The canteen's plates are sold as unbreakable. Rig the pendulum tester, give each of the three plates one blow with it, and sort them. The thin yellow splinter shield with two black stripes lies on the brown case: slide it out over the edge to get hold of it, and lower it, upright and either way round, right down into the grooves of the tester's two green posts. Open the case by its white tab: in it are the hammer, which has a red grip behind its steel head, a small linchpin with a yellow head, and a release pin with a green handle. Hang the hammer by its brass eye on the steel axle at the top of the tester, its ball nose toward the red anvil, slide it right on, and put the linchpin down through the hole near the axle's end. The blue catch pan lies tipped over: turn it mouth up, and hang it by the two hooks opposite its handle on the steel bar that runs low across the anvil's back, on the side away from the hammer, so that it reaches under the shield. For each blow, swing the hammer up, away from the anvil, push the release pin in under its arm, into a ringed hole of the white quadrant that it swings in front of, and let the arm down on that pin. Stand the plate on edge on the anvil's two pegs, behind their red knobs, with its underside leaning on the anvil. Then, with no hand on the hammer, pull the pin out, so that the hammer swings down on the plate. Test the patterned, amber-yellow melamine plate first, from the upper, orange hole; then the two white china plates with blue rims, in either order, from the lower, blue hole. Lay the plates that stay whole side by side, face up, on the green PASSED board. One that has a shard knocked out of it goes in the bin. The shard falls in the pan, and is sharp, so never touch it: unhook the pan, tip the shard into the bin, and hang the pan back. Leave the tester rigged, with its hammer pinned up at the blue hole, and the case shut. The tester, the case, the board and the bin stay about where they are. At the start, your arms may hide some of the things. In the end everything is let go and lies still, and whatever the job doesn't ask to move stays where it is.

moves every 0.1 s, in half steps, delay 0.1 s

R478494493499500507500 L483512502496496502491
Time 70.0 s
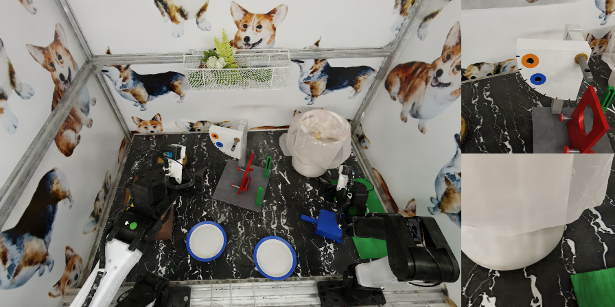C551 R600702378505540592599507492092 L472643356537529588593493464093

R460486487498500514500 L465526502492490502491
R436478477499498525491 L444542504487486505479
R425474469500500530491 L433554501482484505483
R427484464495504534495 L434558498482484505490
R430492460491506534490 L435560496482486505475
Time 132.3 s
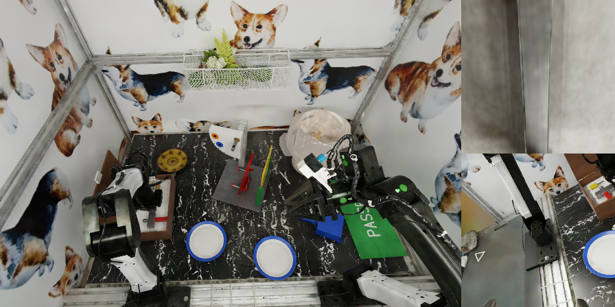C551 R536636317405531489506550587047 L426713354500600501600500507011

L497472508
L498472510
L498472510
L497472508
L497470508
L497472508
L498472510
L498472510
L498470510
L497472508
L496472509
L496472509505500502490
L498472510505500502490
L498472510505500502490
L498472510505500502490
L497472511505500502490
L497472511505500502490
L497472511505500502490
L497472511508500503490
L498472513508500503490
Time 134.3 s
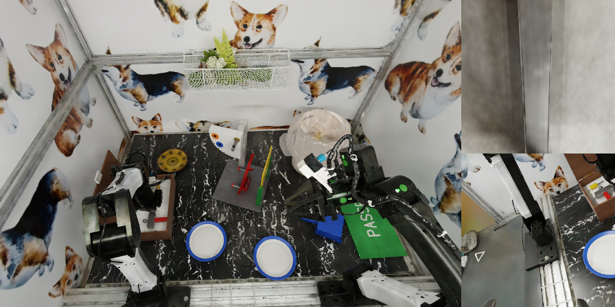C551 R536636317405531489506550587047 L426713354500600500600500507011

L498472513508500503490
L495472512508500503490
L495472512508500503490
L495472512508500503490
L498472513508500503490
L498472513508500503490
L498474513508500503490
L496474513508500503490
L496474513508500503490
L496474513508500503490
L496474513508500503490
L496474513508500503490
L497476511508500503490
L497482508
L499490503
hold
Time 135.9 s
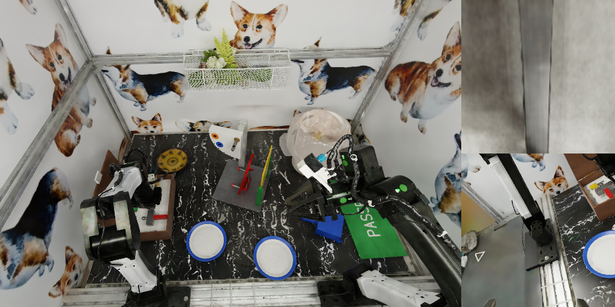C551 R536636317405531489506550587047 L426710356500600504600500507010

hold
hold
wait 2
L498480501
L498460501
L498438501
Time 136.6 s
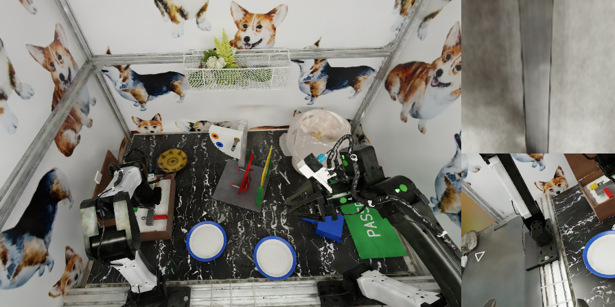C551 R536636317405531489506550587047 L426708356500600504600500506010

L499428498
L519430488502504495490
L539434475503510489490
L565452464509520482490
L585464465516528474490
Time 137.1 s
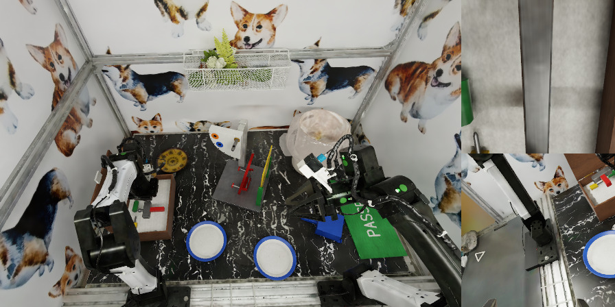C551 R536636317405531489506550587047 L428693355501600509600498503010

L571484472512524476490
L574496473514526475490
L580498476516528474490
L568502483513524477490
L574492486520526474490
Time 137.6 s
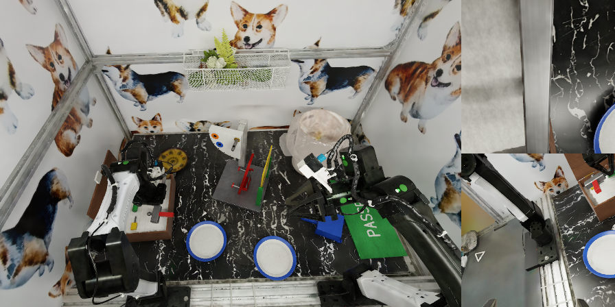C551 R536636317405531489506550587047 L442688348516597518598487486010

L579490491524528472490
L563498492518522475490
L574492491522528473490
L580490494525530469490
L593488488530534466490
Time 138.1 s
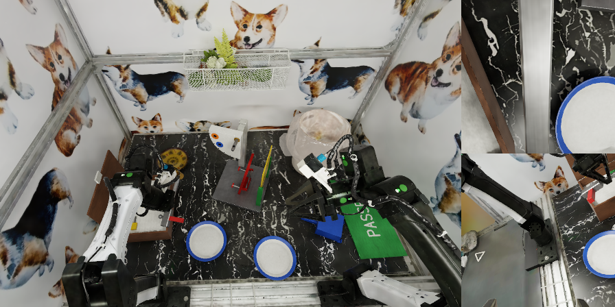C551 R536636317405531489506550587047 L453685344530592526593478470010

L601482486533538463490
L600480489533538460490
L600478493535538459490
L600478493535538459490
L599474491534540457490
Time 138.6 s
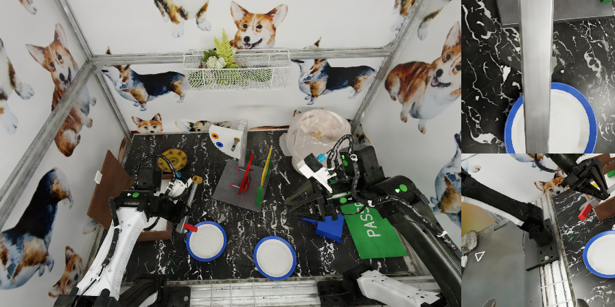C551 R536636317405531489506550587047 L469683338551580531579470447010

L597470492536540457490
L596466490536540457490
L596464489536542457490
L595460487535542455490
L592458486535542455490
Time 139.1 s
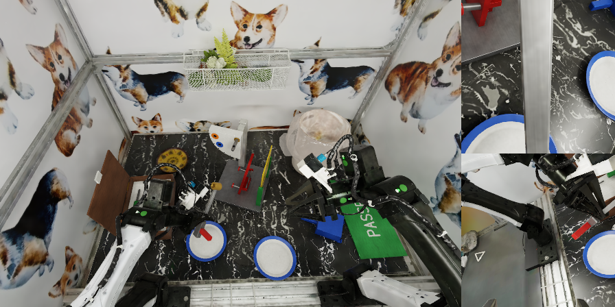C551 R536636317405531489506550587047 L484681332572563528558467425010

L590456482535542455490
L582454484534540457490
L572452487532536461490
L561454491529532465490
L554458490526528468490
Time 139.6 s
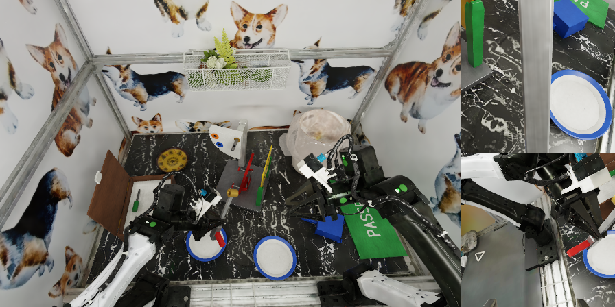C551 R536636317405531489506550587047 L496678327586547519536470412010

L549462490524526472490
L545466488522526473490
L544466489520526474490
L542470490520526474490
L543472487519526476490
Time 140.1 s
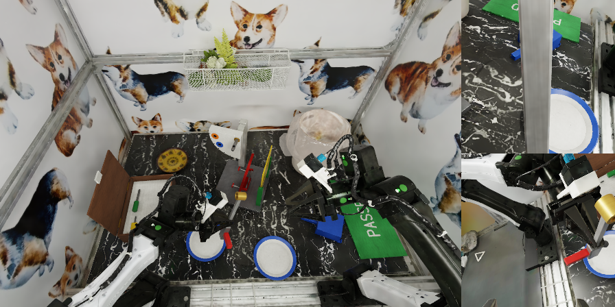C551 R536636317405531489506550587047 L502675325592537513523475406010

L542472485521526476490
L541470483521524476490
L539470484521524476490
L537470485519524476490
L536470483519524476490
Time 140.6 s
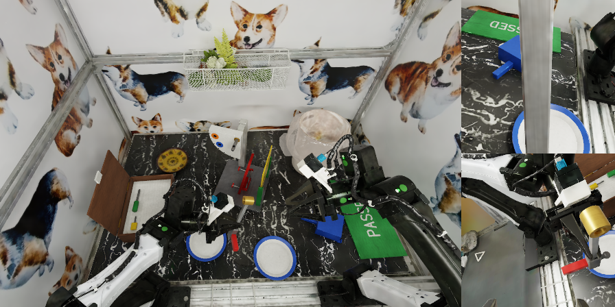C551 R536636317405531489506550587047 L508673322595530505511481403010

L535472482520524478490
L535472480520524478490
L533472481520524478490
L533474481519524476490
L524478485517518480490
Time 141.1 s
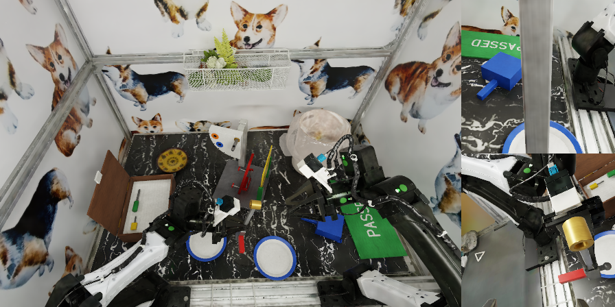C551 R536636317405531489506550587047 L513670319597523497500486401010

L521478484517518480490
L519478484518516482490
L522480482516518483490
L517484485512514485490
L515486485512514485490
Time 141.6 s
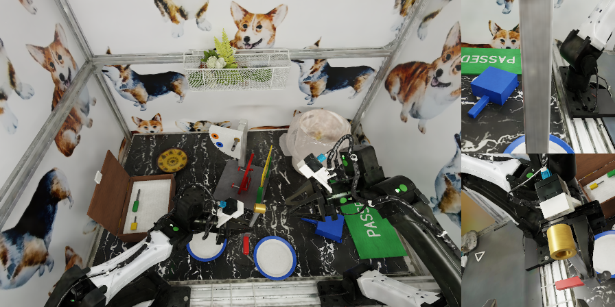C551 R536636317405531489506550587047 L516669317598519492493491401010

L516484487514514484490
L519484484514516484490
L515486485512514485490
L510486488511512486490
L505488493510508488490
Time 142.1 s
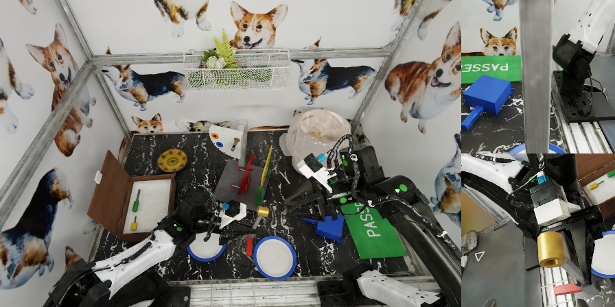C551 R536636317405531489506550587047 L518668316598516488489494401010

L505490493508508489490
L503492494506508490490
L503492494506508490490
L503492494506508490490
L503492494509506491490
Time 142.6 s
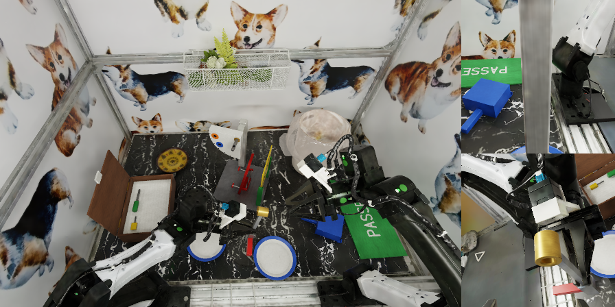C551 R536636317405531489506550587047 L518668316598516488488494401010

L504492495509506491490
L504494495509506491490
L504494495507506492490
L504494495507506492490
L504494495507506492490
L504494495507506492490
L504494495507506492490
L504492495507506492490
L503490496509504491490
L501486497509504491490
L502486499507502492490
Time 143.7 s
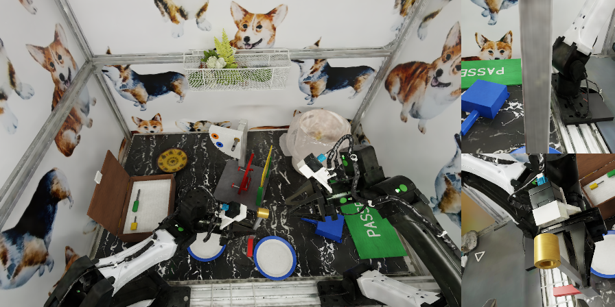C551 R536636317405531489506550587047 L519668315598515486486495401010

L502488499506502495490
L501490502506500495490
L501490502504500495490
L501490502504500495490
L501490502504500495490
L501490502504500495490
L501490502504500495490
L501492502504500495490
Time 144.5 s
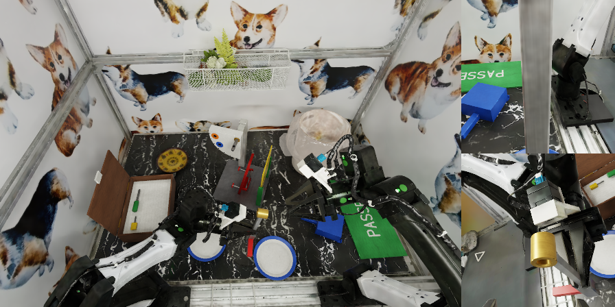C551 R536636317405531489506550587047 L519668315598514485486496401010

L500494500
hold
hold
hold
hold
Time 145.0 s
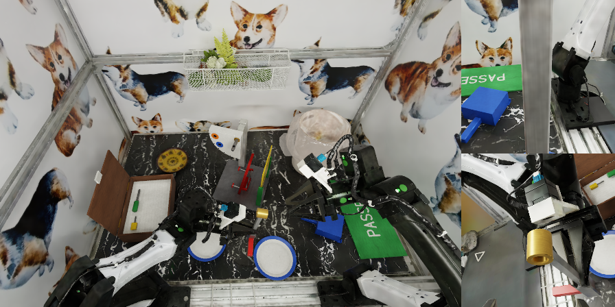C551 R536636317405531489506550587047 L519667315598512485486498401010

R486504498
R473508496
R460512496
R453510497502500499500
R452506503
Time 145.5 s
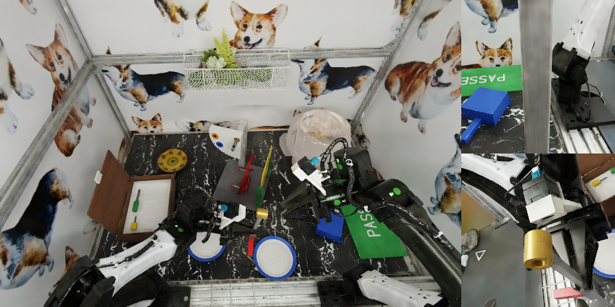C551 R531639316406532487505551586047 L519667315598512485486498401010

R454504506
R464504510
R469502509502504499500
R472502510
R473502505
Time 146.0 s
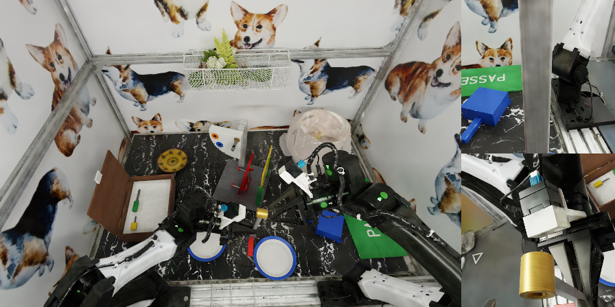C551 R525641316406533487506551586047 L519667315598512485486498401010

R475500504
R476500501
R476504501
R479504502
R481502503
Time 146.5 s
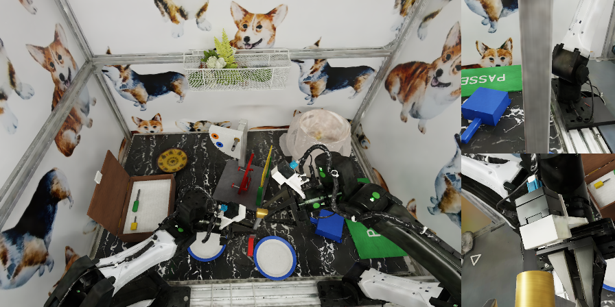C551 R521641316407533488507550586047 L519667315598512485486498401010

R486500503
R489500501
R493500499
R493500499
R492498497
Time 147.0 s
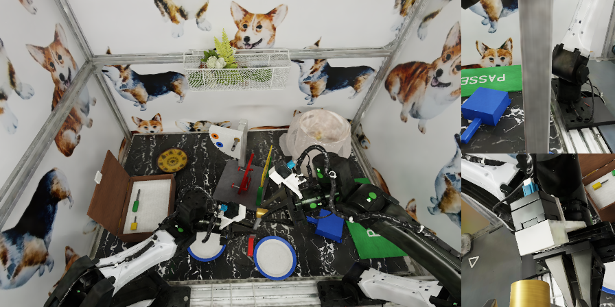C551 R520642316406533489507550586047 L519667315598512485486498401010

R494498497
R494498497
R495498498
R495498498
R495498498
R495498498
R495498498
R495500498
R496500500
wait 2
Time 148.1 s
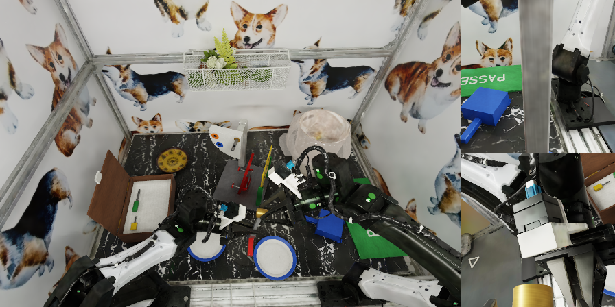C551 R519641316406533488507550587047 L519667315598512485486498401010

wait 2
R498500496500500500493
R498500496500500500493
R497500495500500500495
R496500497
R498500496500500500460
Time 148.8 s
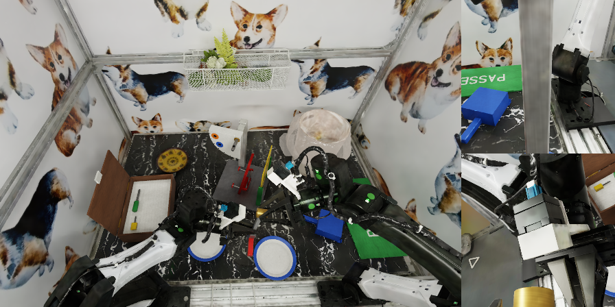C551 R519642315406533488506550587040 L519667315598512485486498401010

R499498498500500500460
R500500500500500500476
R500500500500500500476
R500500500500500500476
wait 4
L500500500500500500530
L500500500500500500530
L500500500500500500523
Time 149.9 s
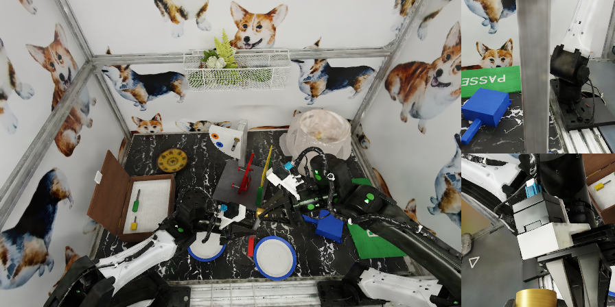C551 R519643316407535488508551586024 L519665315598511486486501401039

R501484497503498505490 L501512502496500505500
R500476496506498508490 L501516502492500506500
R500476496506498508490 L501516502492500506500
R500476496506498508490 L503516501492500506500
R500476496506498508490 L503516501492500506500
R500476496506498508490 L501516502492500506500
R500476496506498508490 L501516502492500506500
R500478496506498508490 L501516502492500506500
R499482498505498506490 L501516502492500506500
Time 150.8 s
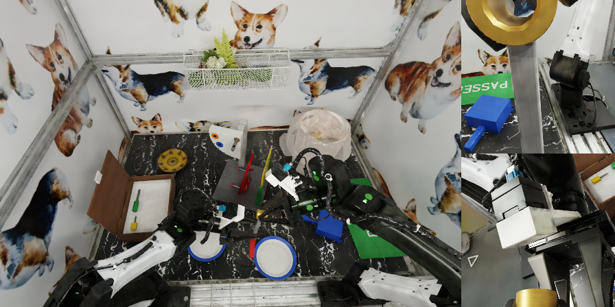C551 R519643316407535489509551586024 L519665315598510485485502401039

R499488498503498505490 L501516502492500506500
R499492498 L501516502492500506500
R499492498 L490514503494500505500
R499494498 L478510505496500505500
R499494498 L463502506
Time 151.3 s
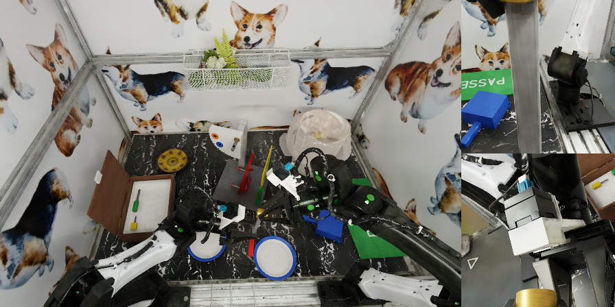C551 R519642316406534489508550586024 L518666315598512485485498401039

R499494498 L454496506
R499494498 L453496500
R499494498 L458498497
R499494498 L459510494497496504500
R499494498 L457516495497490506500
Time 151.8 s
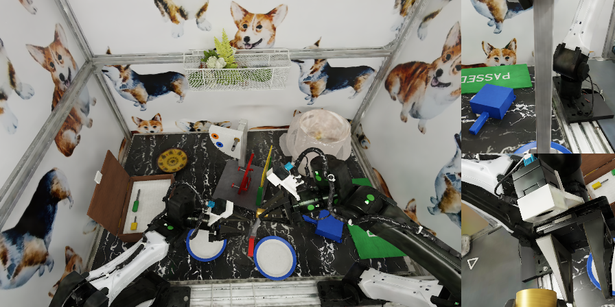C551 R519642316406533489508550586024 L510665317598512487487498401039

R499496498 L447526498497478511500
R499496498 L439544500492470515500
L435558505485464519500
L436566511481460524500
L437570517477458525500
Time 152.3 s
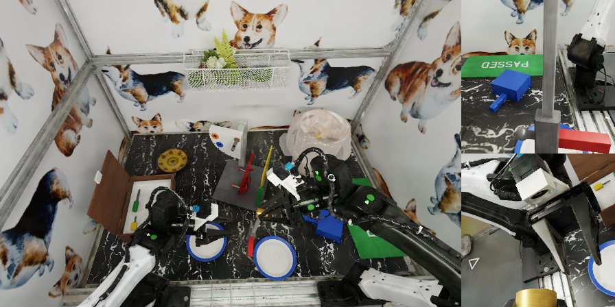C551 R519642315406533489507550586024 L499667318599516505505498400039

L436572520474456527500
R494506510500506496490 L436572520470456529500
R485512519498512492490 L438570519467456528500
R474524536497526486490 L440560520467458528500
R465532554497538481490 L440550522468460530500
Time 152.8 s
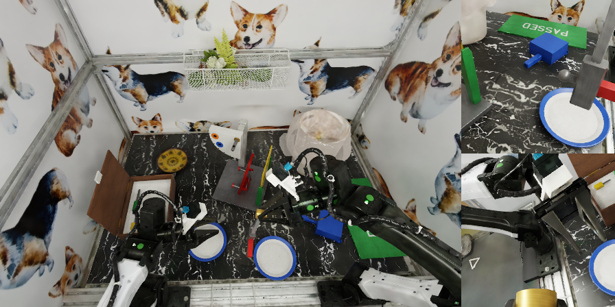C551 R517643315407535489509551585024 L487676322591532527533485407039

R464534569499548480490 L437538522470460529500
R465530577501556481490 L436536520468462530500
R467522580503560485490 L434540516466462531500
R470516581504562487490 L433542514465464532500
R474510584504564491490 L430540514465464532500
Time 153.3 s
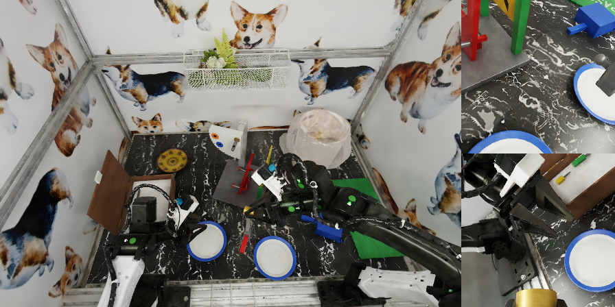C551 R510651323412547510536551578024 L476680327576551540557477421039

R476504584505566493490 L427538511465464532500
R480500583507566496490 L424536510466464534495
R482494582508568498490 L421536508466466534495
R485490580510570502490 L418536507466466534500
R488486581509570504490 L414536504466466534500
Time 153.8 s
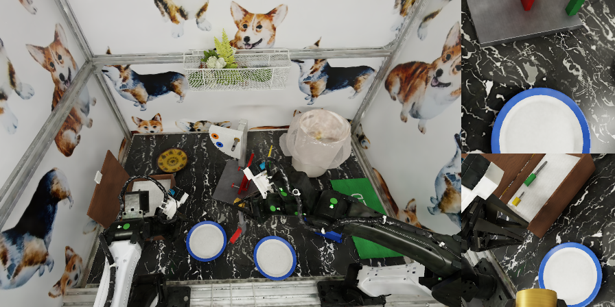C551 R504655331422552535560548563024 L463685332556571542577474442035

R493482578511572508490 L413536502467466535500
R496478579512574510490 L411534501467466535500
R498474575513574511490 L406534501467466535500
R501472576513576511490 L404532502467464535500
R506470576514576513490 L402532502466464534500
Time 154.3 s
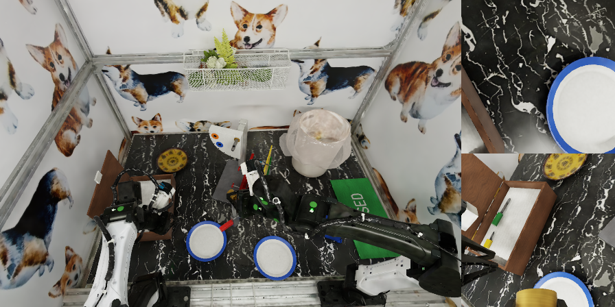C551 R500656339437551559577549541024 L448691335533587535591480464035

R510470576515576512490 L402530499466464534500
R515474576515576512490 L401528500466462534500
R516478578514578511490 L402524497466462534500
R518486583513578507490 L403522496465462532500
R523494587511576503490 L402522494465462532500
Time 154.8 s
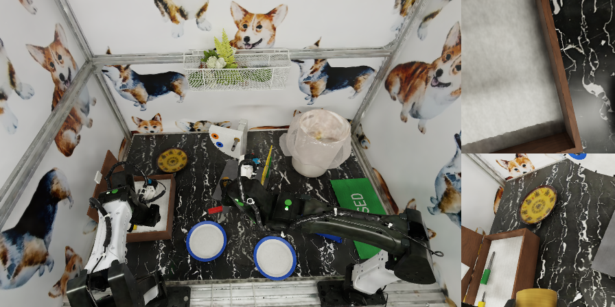C551 R495654350458545579583555513024 L431696338511597522599492487035

R531502581510570497490 L403522492465462532500
R541508575508562494490 L409520489464464530500
R546506555509548491490 L431512484472472524500
R552506556510546488490 L445508481476478519500
R552506556510544488490 L453506479478482518500
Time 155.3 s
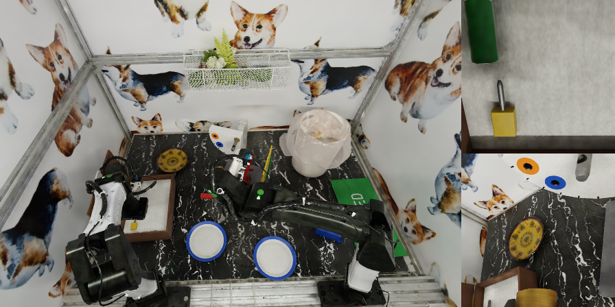C551 R493655359476545586581558493024 L418699341495600508600505505035

R545504548511538487490 L464504483482486514500
R545508547511538486490 L475504482485490510500
R547510543510536484490 L484502479488492508500
R543506543510534484490 L489500479489494506500
R547504539510532484490 L490500480491494505500
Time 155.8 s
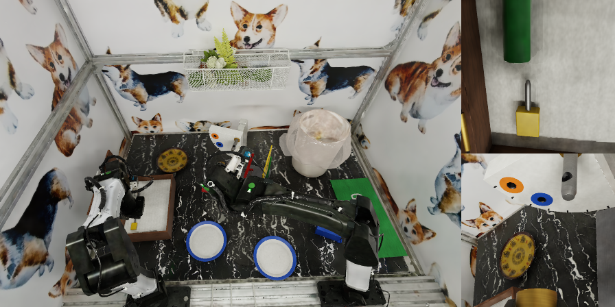C551 R492657365485545588580558484024 L414700341490599503599510510035

R550504535510530484490 L491500482491496505500
R549502533510530484490 L491500482491496505500
R547504534511530483490 L491500482491496505500
R545504535511530483490 L491500482491496505500
R546506532510528481490 L491500482491496505500
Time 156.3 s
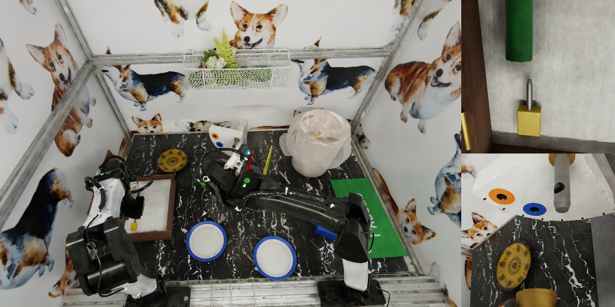C551 R493658369490546588578558479024 L414700340489599503599510510035

R548502527510526481490 L493500483492496502500
R547498521510524481490 L496502488494498501500
R546496519511522483490 L496502493
R543494518513520482490 L498502496
R543496518513520482490
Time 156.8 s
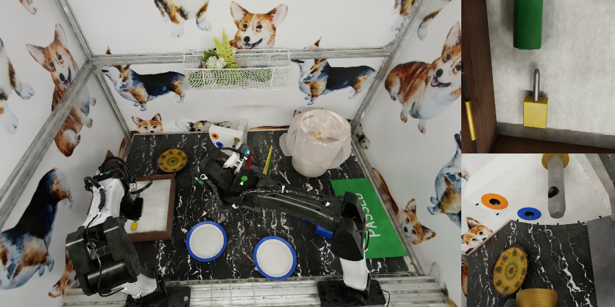C551 R493659370492546588578558476024 L413700339488599500599512511035

R543496518513520482490
R543496518511520483490
R543496518511520483490
R543496518511520483490
R543496518513520482490
R543496518513520482490
R541496517511520483490
R537498515510518484490
R536498513510516484490
